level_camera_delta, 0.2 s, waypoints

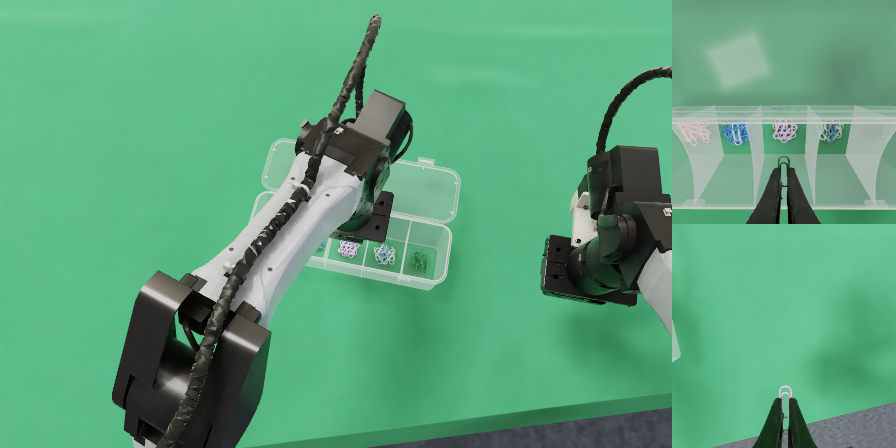R 286 688 226, 4 99 16, 98 0 -20, 7. L 18 714 310, 2 99 13, 98 1 -21, 7. Camera 797, 0 91 41, 100 0 0

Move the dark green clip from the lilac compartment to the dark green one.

R500500500500500500493 L500493501501500499493
